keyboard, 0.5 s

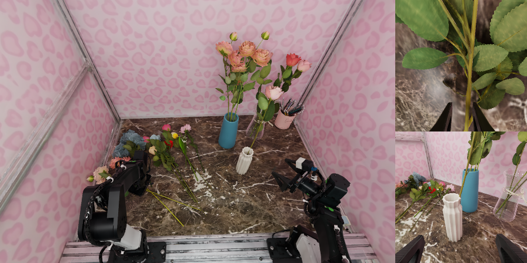R 333 672 357, -64 10 77, 77 0 64, 89. L -279 848 338, -20 98 5, 29 1 96, 26. Camera 876, -1 77 63, 100 1 0

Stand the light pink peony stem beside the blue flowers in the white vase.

L> r1 x1
